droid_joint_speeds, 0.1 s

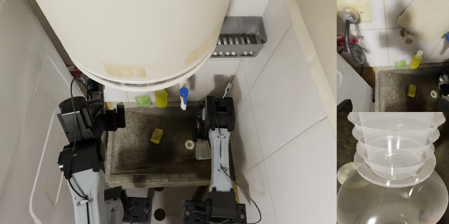R joints -1 179 104 -21 2 -9, 380 -166 -78, -11 -4 -99, 15 -99 2, 63. L joints 19 45 43 -33 15 10, 273 201 478, 83 0 -56, 1 -100 1, 92. Camera -42 4 1097, 44 1 -90, 6 -100 1

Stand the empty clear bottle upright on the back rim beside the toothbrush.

[-0.02, -0.40, -0.62, 0.78, -0.07, 0.00, 0.37, 0.00, 0.00, 0.00, 0.00, 0.00, 0.00, 0.00]
